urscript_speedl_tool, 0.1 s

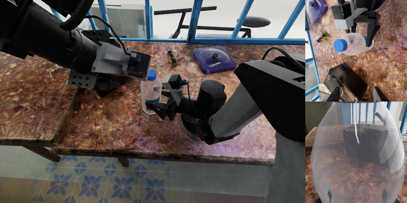R 1 410 314, -91 9 40, 40 -1 92, 66. L -77 242 248, 39 83 40, -23 51 -83, 45. Camera 486, 0 81 58, 100 0 0

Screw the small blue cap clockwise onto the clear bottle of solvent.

speedl(in_tool([0.004, -0.002, -0.001, -0.02, -0.02, -0.04]), a=5) # right
rq_move(1) # right
speedl(in_tool([0.000, 0.000, 0.000, 0.00, 0.00, 0.00]), a=5) # left
rq_move(132) # left
